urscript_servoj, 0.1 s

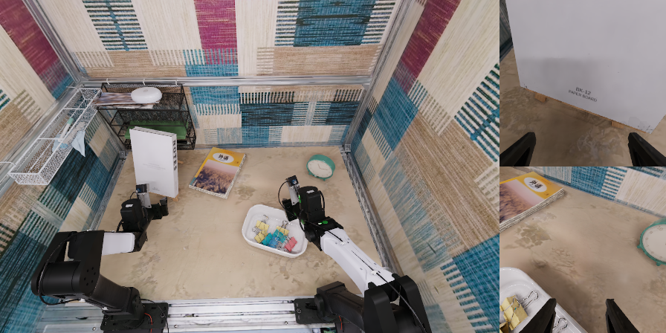R joints 15 65 34 -4 3 -7, 338 -223 151, 79 17 -58, 30 -95 12, 46. L joints 1 89 23 40 -2 -2, 389 318 84, 89 5 -45, 6 -100 1, 89. Camera -112 -70 902, 63 0 -78, -3 -100 -2
servoj([0.2679, 1.1292, 0.5964, -0.0735, 0.0498, -0.1249]) # right
rq_move(122) # right
servoj([0.0180, 1.5607, 0.4077, 0.6989, -0.0309, -0.0402]) # left
rq_move(0) # left

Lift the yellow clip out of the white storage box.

servoj([0.4098, 1.2018, 0.7846, -0.4496, 0.1318, -0.1055]) # right
rq_move(123) # right
